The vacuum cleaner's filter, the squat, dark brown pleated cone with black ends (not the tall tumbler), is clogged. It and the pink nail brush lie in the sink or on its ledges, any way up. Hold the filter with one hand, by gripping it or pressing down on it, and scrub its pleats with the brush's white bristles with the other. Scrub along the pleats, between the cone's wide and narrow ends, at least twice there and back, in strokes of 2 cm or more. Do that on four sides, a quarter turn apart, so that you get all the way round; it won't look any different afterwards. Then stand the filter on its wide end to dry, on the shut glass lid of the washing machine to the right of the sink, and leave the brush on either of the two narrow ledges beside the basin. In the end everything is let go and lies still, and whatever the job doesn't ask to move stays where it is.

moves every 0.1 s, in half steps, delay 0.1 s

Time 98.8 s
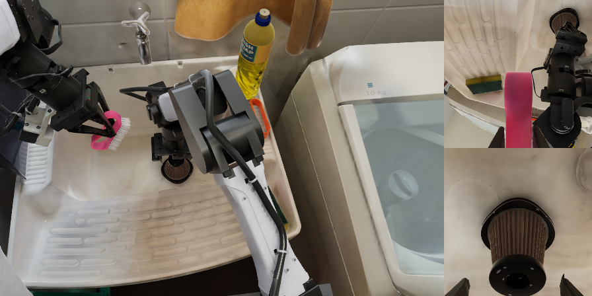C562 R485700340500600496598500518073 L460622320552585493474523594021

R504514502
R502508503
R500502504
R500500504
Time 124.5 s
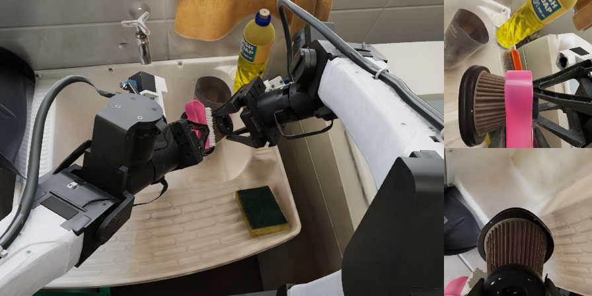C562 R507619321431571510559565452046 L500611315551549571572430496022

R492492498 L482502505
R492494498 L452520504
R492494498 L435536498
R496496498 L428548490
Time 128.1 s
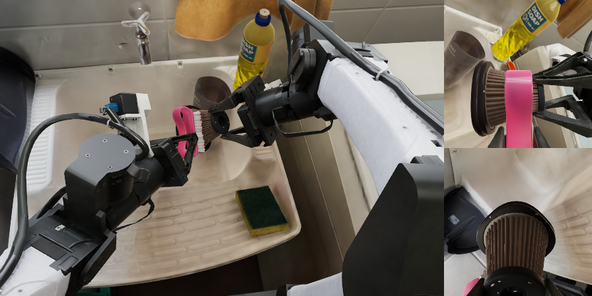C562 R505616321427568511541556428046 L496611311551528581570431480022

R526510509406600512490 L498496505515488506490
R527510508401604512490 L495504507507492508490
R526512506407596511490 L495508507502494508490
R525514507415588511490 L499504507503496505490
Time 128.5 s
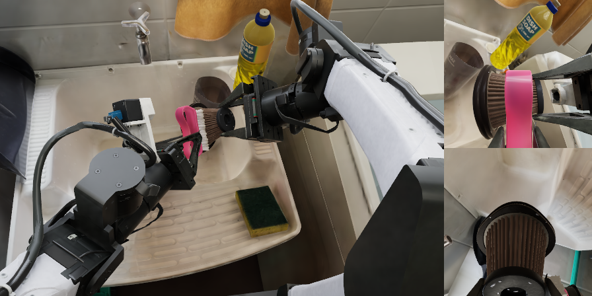C562 R506615322428567515497519402046 L496611311547526584572433481022

R521514504437566506490 L501502506
R518514504455546502490 L501498506
R515514503474528499490 L500496504
R515514503484516495490 L499494503
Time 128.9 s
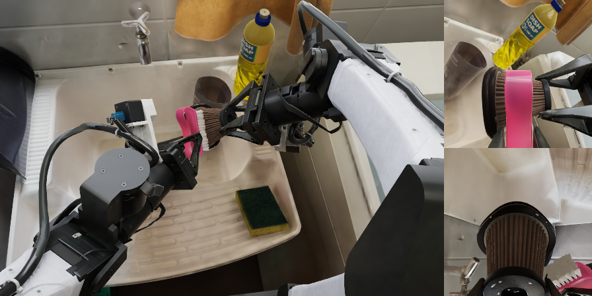C562 R507614323428568516477499403046 L496612312547527584572433481022

R514514501490510494490 L499492503
R513514502493508495490 L499492503
R513514502494506494490 L499492503
R513514502494504494490 L499494503
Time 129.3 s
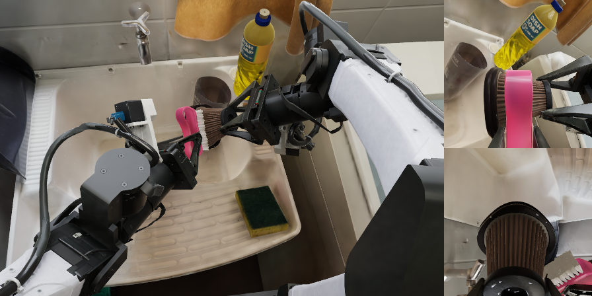C562 R508615323428568517474496404046 L496612312546527585573434481022

R510514501496502493490 L501494502
R508512502 L501494502
R505510502 L501496502
R503508501 L501496502
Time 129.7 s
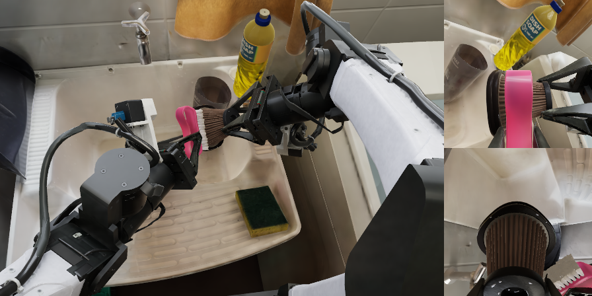C562 R509615324430570517473497404046 L496612312546526585573435480022

R501506502 L501496502
R500504500
hold
hold
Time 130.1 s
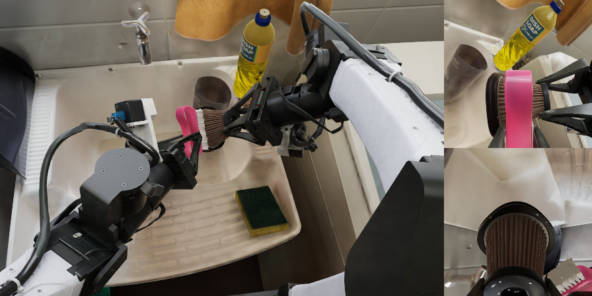C562 R509616324431570517472496404046 L496612312546526585573435480022

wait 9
L503504501499500494490
L503510501498500488490
L502522499493500483490
L501536493487500482490
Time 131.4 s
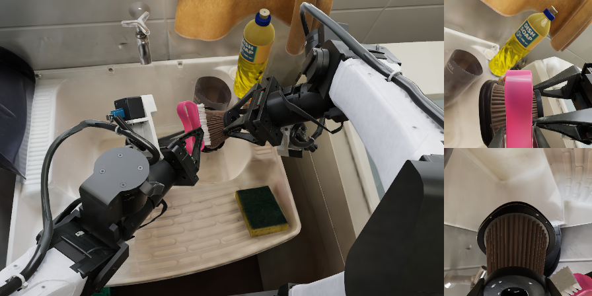C562 R509616324431570517472495404046 L497609314547520586570432478022

L501544490483502487490
L500550488483502491490
R500500500 L500500500500500500490
L500500500500500500490
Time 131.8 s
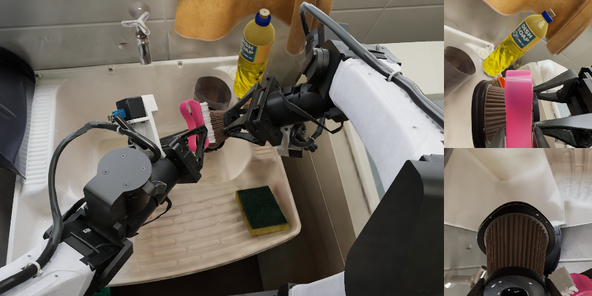C562 R509616324431570517472495404046 L499610315549519585566428479022

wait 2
L498504497
L497510495496500500490
L495516491493500499490
L494522490493500499490
L494522490493500499490
L496528489490500499490
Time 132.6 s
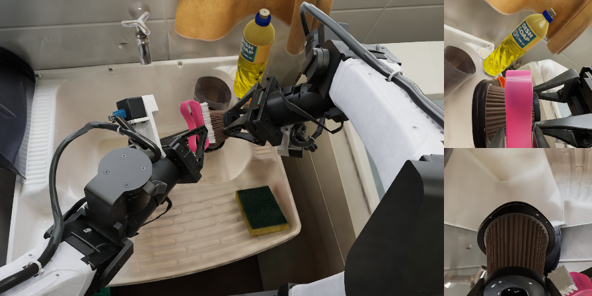C562 R509616324431570517473496404046 L499611314548519585566428479022

L495534487490500499490
L495536487487500498490
L497540490488500500490
L501542493488500500490
L503542494489500501490
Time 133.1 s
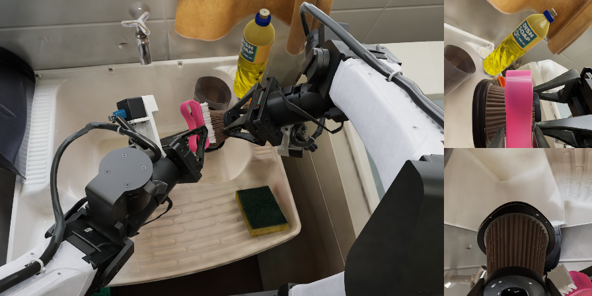C562 R509616324431570517473496404046 L499612315548520585565427480022

L504538495491500500490
L506534494493500499490
L505532497493500499490
L505532497491500500490
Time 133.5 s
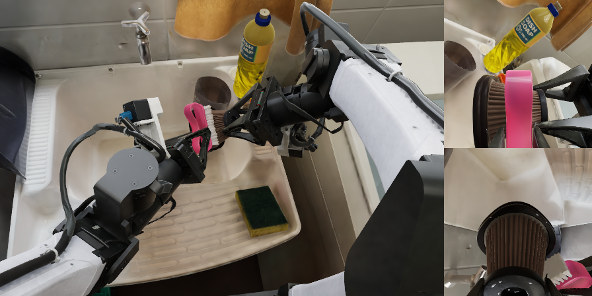C562 R509616324431570517472496404046 L501614316549520585565427479022

L504532500491500500490
R500500500500500500490 L500500500500500500490
R500500500 L500500500
hold
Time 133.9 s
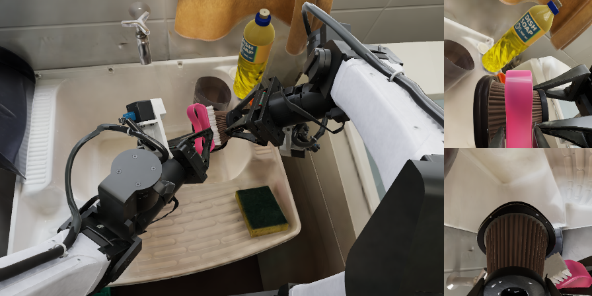C562 R510617324432571517472496404046 L501615316550520585565427479022

hold
L513492499
L528484500
L534482499
L529484498
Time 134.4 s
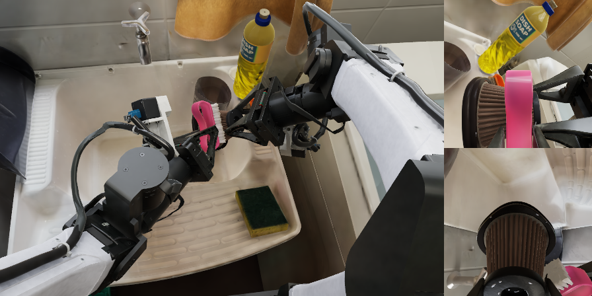C562 R511617324432571518471497404046 L504612316549519585565427479022

L520490498
R495500498 L514492497
R494500497 L484516500
R494500497 L455540502500504496490
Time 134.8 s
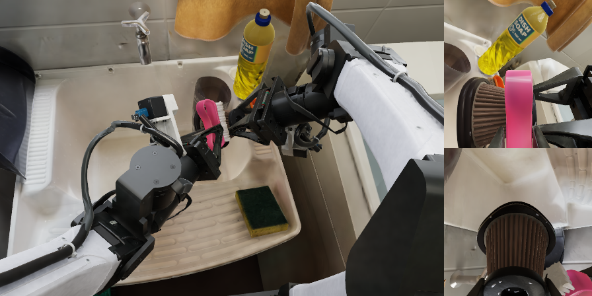C562 R511616324431570518471496404046 L504610318547516587565427478022

R494500497 L438560496496506498490
R500504500 L430594486485508506490
R504506500 L455576482486508508490
R504504500 L477560479488508507490
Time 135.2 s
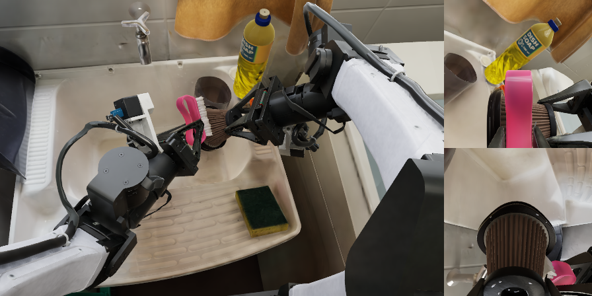C562 R510616324431570517472496404046 L496615319548514587563426477022

R504502500 L519526478488506507490
L547500478488504507490
L562478483491502505490
R497496499 L566456490
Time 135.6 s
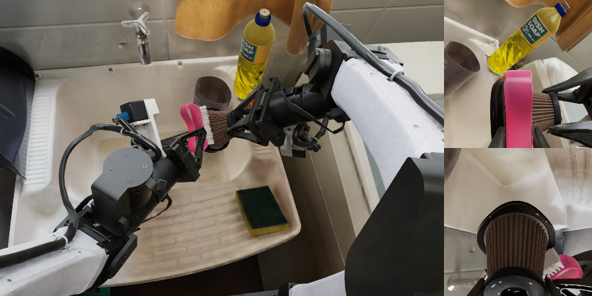C562 R511617324433572518471497404046 L502615317550520584565427478022

R495494498 L540468498
R496496498 L518484499498494497490
R494496497 L486508499
R492496498 L455532502501502493490
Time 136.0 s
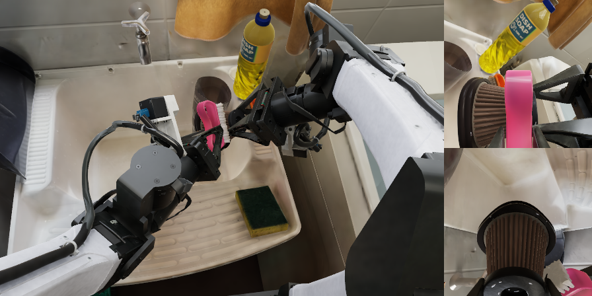C562 R511617325432571518471497404046 L505613317547521586567429480022

R494496497 L439550498499506494490
L431586488488508502490
R504504500501502493490 L455578482485508506490
R504504500501502493490 L477562479486508508490
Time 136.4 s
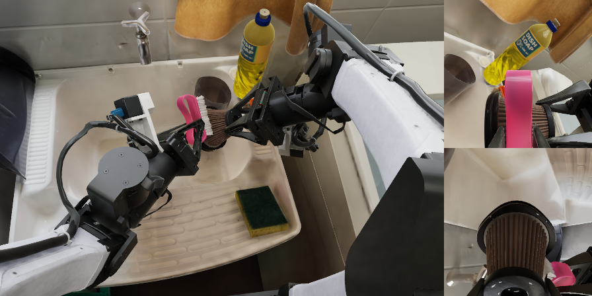C562 R510617324431570517472496404046 L496615319548514587563426477022

L519526478488506507490
L549500477488504507490
R503496501 L565478481491502505490
R497492499 L567452492
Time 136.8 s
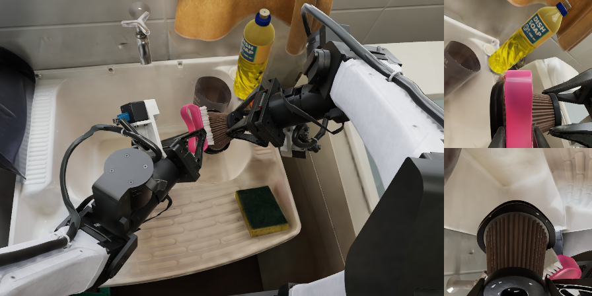C562 R511618324434573517471496404046 L502616317550521584565428479022

R496490500 L540464498
R495492498 L518482499
R492494498498498505490 L487508501501500493490
R492494498498498505490 L457532501501504493490
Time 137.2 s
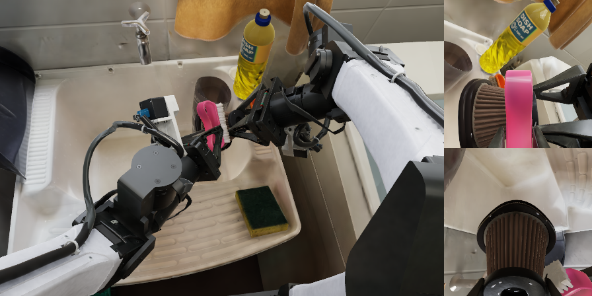C562 R511617324434573519470497405046 L505613317547521586567429480022

R492496498 L440550499497506495490
L436580488488508502490
R502502503 L455578482485508506490
R504502502 L475564480485508506490
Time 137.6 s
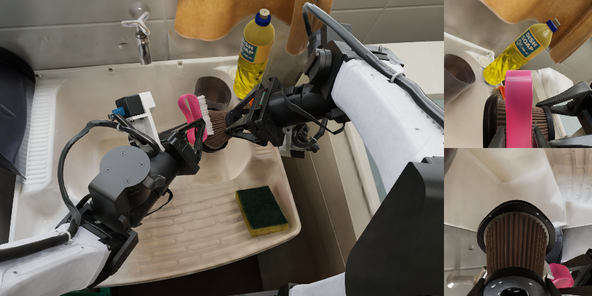C562 R510617324432571518471496404046 L496615320548514587563426477022

L492524457483506507490
L496494436479502507490
R503500505 L491476439485498506490
R506502506 L487460457
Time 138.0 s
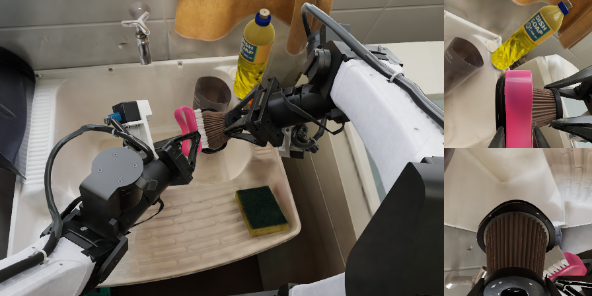C562 R509616323431570517472495404046 L496613312550523583565427481022

R507504505 L487480477
R507504505 L491492484
R507504505 L495498491
R507504505 L494500494
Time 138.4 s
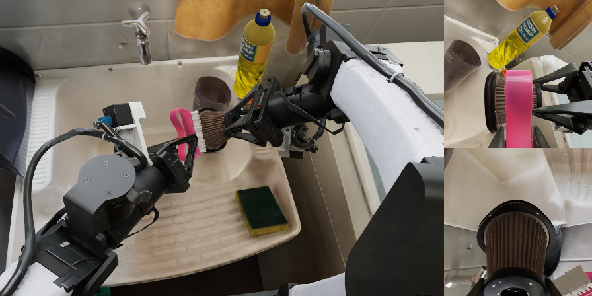C562 R509616323431570517472495404046 L495610310549523584566427482022

R505504504 L495502496
R505504504 L498504497
R504502502 L498504497
L498504497
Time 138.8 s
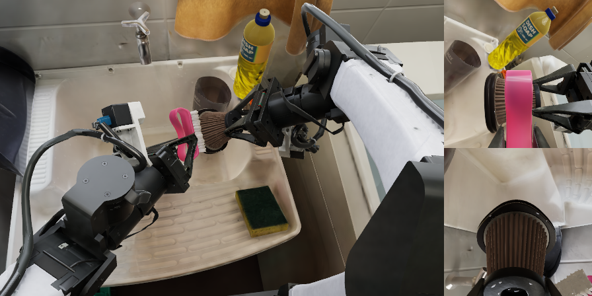C562 R510617323432571517472495404046 L495610309549523584566427482022

L498504497
L498502497
L499504498
L499504498
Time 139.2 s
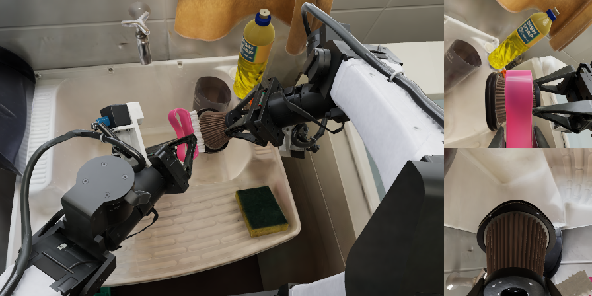C562 R510617324432571517471495404046 L494609309548523584565426483022

L499506498
L499506498
L499506498
L499506498
L499506498
L499506498
L499506498
L499506498
L499506498
L499506498
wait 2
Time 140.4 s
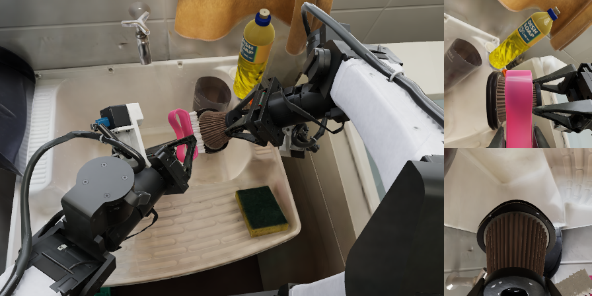C562 R510617324432571517472496404046 L494610309548524584565426483022

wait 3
R496500500512486498490 L500502504499504498490
R493500499525472495490 L500504509496506498490
R489500497548446491490 L493502511489510501490
R484498495568426489490 L486494515486514503490
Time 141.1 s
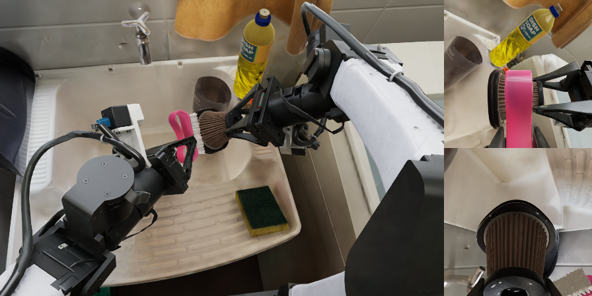C562 R510617323432571517481505402046 L493613309549528583566426486022

R477498492583408488490 L488474519488518502490
R472498491592398487490 L494448522494522501490
R470498492593396489490 L497448520496522500490
R470498492591398490490 L498450517496522500490
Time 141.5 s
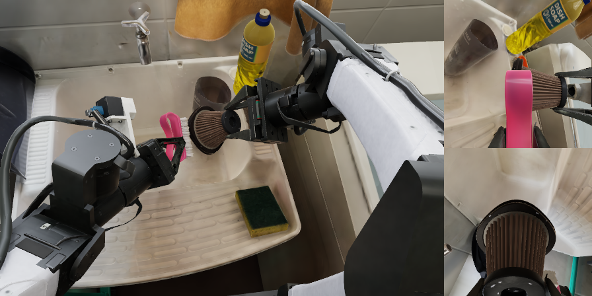C562 R508618322430570513532547418046 L489614311553542574567427493022

R475498493576416492490 L504458516500520500490
R478494494562434495490 L509466516503518501490
R485494497540458498490 L510474513503512501490
R487494498524474502490 L507478512504508500490
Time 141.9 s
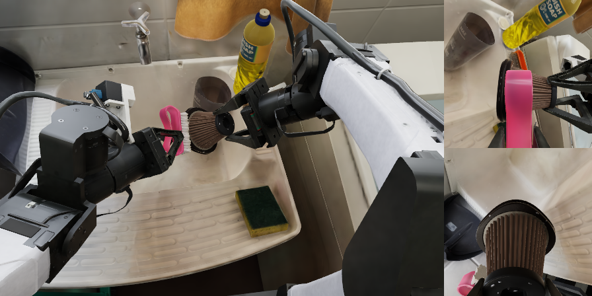C562 R506618321430570510555563445046 L489613312557544569567426491022

R490494499514486504490 L505476513506504499490
R490494499509492504490 L503474514506504499490
R490494499506494503490 L501474513507502501490
R490496499505496504490 L501472513507502501490
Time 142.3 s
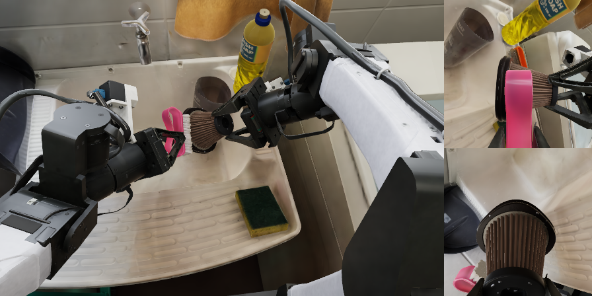C562 R506618321429570510558565451046 L490613312558545568567426491022

R492496498 L502472515509502500490
R494498497 L500478512506502499490
R495500496 L498490505
R497500495 L499494503
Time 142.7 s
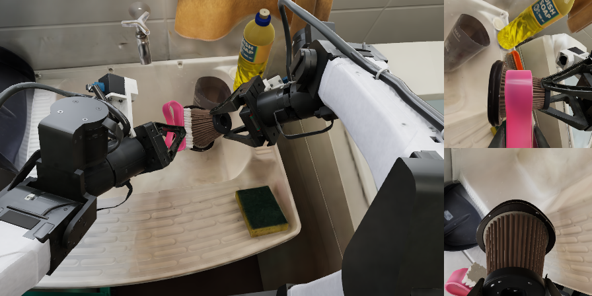C562 R505617321428569510557567453046 L490610313559542569567427488022

R500502496 L501496502
R500502496
R500502496
R502502495
R502502495
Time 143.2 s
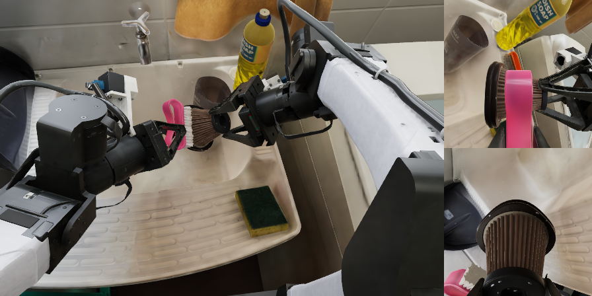C562 R505618321428568510557567453046 L490610313559542569567426488022

hold
hold
hold
hold
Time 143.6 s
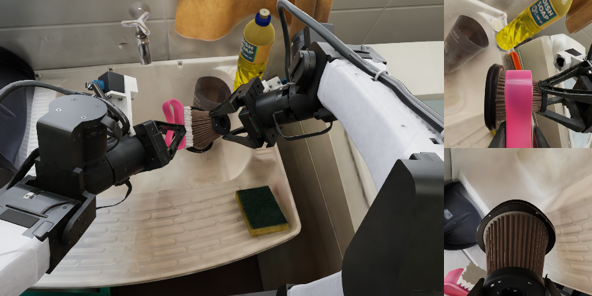C562 R505618320428568510557567453046 L490610313559542569567426488022

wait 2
L500504504502502499490
L499508507503504498490
L501514506505506497490
L504520502503508498490
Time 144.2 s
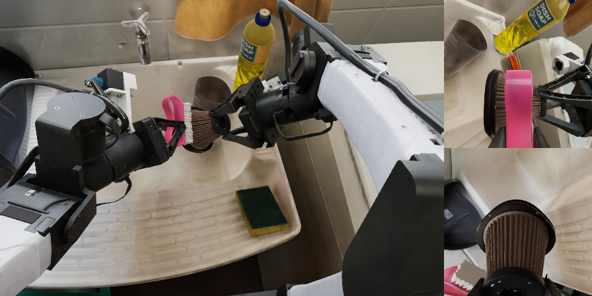C562 R505618320428568510557567453046 L490609316560538570565426484022

L507530496498506501490
L508540491494504501490
L510538490494504501490
L513540486492504502490
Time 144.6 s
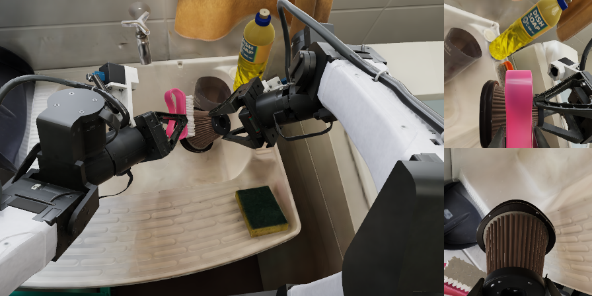C562 R505618320428568510557567453046 L490609318561535571564426481022

L515544482492502502490
L516542484492502502490
L514544485490502503490
L511544487489500501490
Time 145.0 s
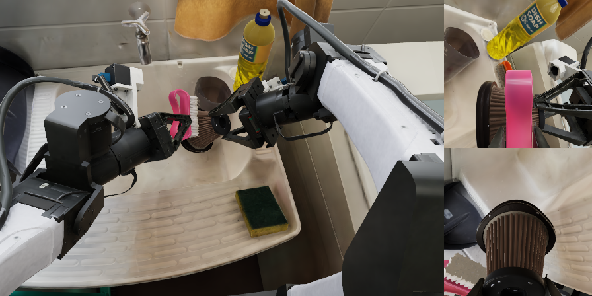C562 R505618320428568510557567453046 L492611318563535569564426480022

L514540488492500502490
L513540486491498500490
L513544486489498501490
L511546487489498501490
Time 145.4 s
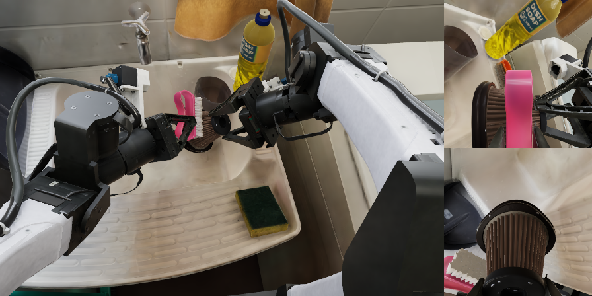C562 R505618320428569510558567453046 L494611319563534570564426478022

L513548486488498502490
R500500500500500500490 L500500500500500500490
R500500500 L500500500
hold
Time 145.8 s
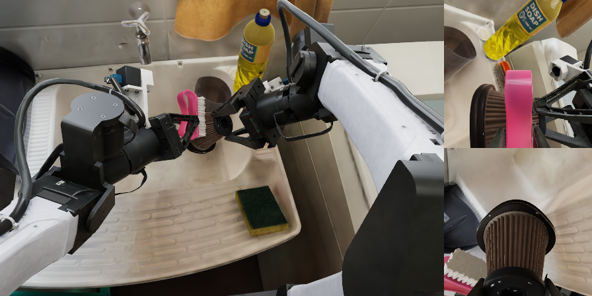C562 R506619321430570510559566453046 L495612320563534570564426478022

hold
L517494497
L533486497
L535484496
L533490493
L521498493
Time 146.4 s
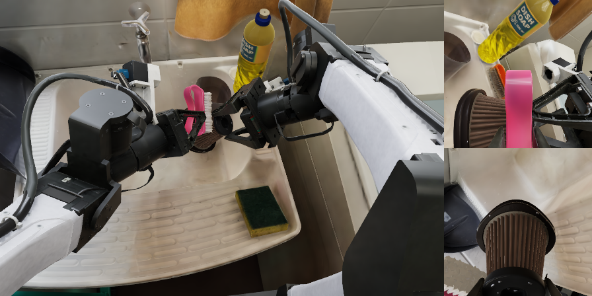C562 R506618321429570511558566452046 L498609321562533571565427477022

R496500498 L518498492
R495500498 L488522495
R495500498 L459544500
R495500498 L442562498495504498490
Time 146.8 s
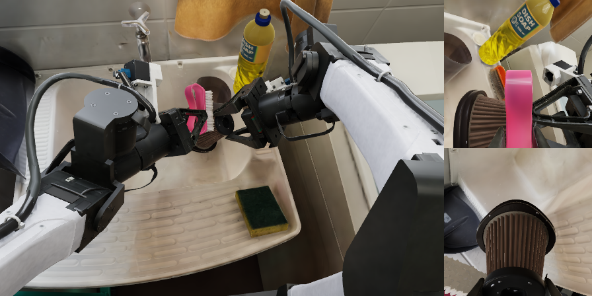C562 R506618321428569511557567453046 L496608323562530573564427476022

L435584486489506501490
R503504501 L462568478490508503490
R503504501 L485552474490510503490
R505502502 L523526471489504504490
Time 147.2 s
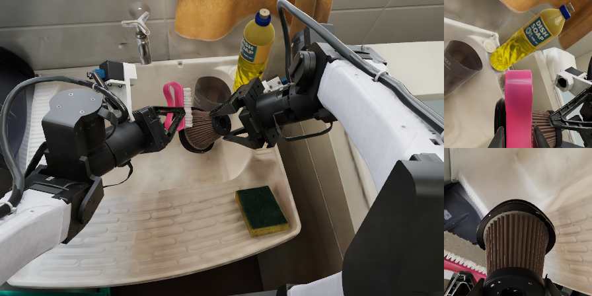C562 R505618320428569510558567453046 L489612324564529572562426474022

R505502502 L552504470489502504490
R504502502 L569488472489498504490
L573466482
R496494500 L547472490
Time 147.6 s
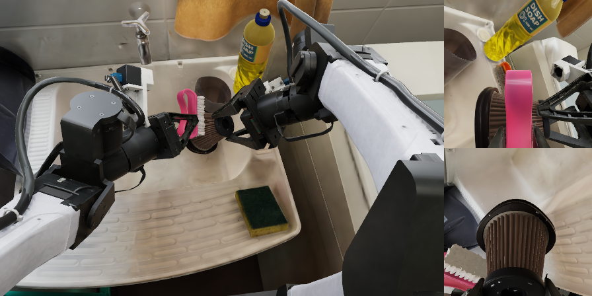C562 R507619321431571511560565453046 L498611321564533569564427475022

R494494501 L524488493496494498490
R490494499 L486514496
R489494497 L456538500
R490496499 L441556497
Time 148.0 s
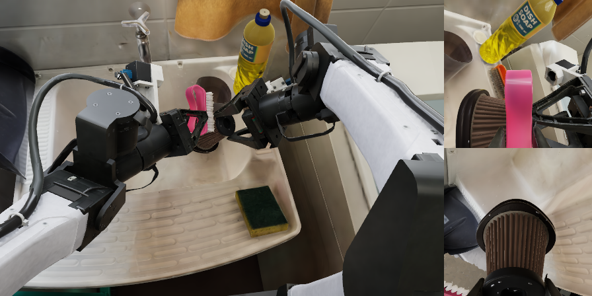C562 R506618321428569510557567453046 L496608323562530573564427476022

R503504501 L437584485489506501490
R505506502499502494490 L462576478487508505490
R505504502499502494490 L485558474489508504490
R506502503 L524528470489506504490
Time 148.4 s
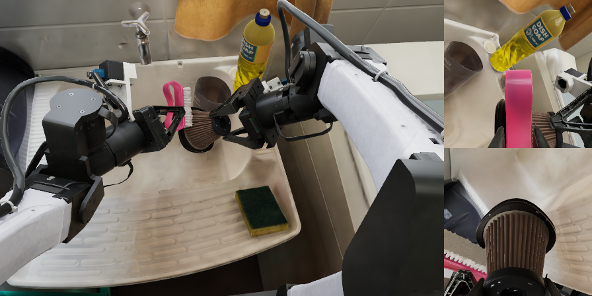C562 R505618320428569509558567453046 L489612324563528572562426474022

R506502503 L554506470487502505490
R506502503 L570490470489500504490
R499494503 L575466478
R497492502 L546474488
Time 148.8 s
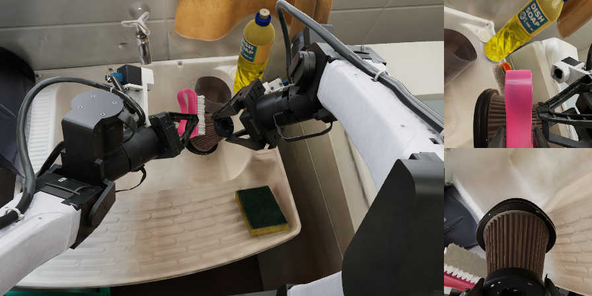C562 R507619320431572510560564452046 L498611321563534570565428477022

R495492503 L521490493496494498490
R491492500 L517490490
R491492500 L517490490
R491492500 L517490490
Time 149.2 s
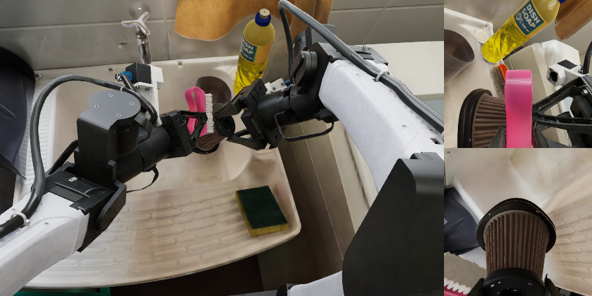C562 R507619321431572511559564451046 L498611321561534572566428479022

R493492499 L517490490
R493492499 L516492488498506497490
R493494499 L516492488498506497490
R493494499 L519490489498506497490
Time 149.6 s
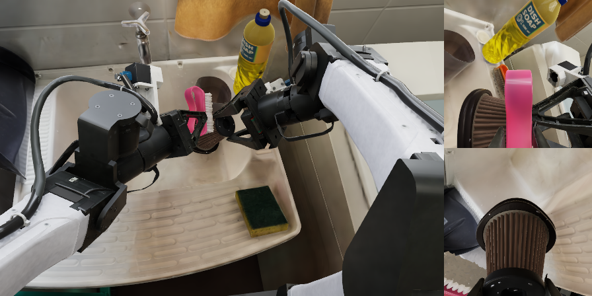C562 R507619321431571511559564451046 L498611321560535572566428480022

R493494499 L524490489498506497490
R493494499 L492514493500506496490
R493494499 L461536497500508496490
R495496498 L446554494498510497490
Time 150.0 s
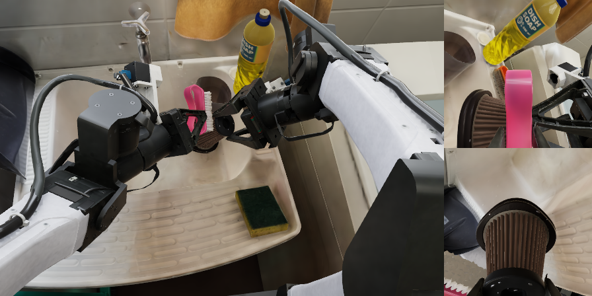C562 R505618321428569510557566452046 L496608323561530574564427477022

R504502500 L438584487490510503490
R510506501502502495490 L459580480487508505490
R508504502 L477564476487508505490
R506502503502500496490 L497524449481506504490
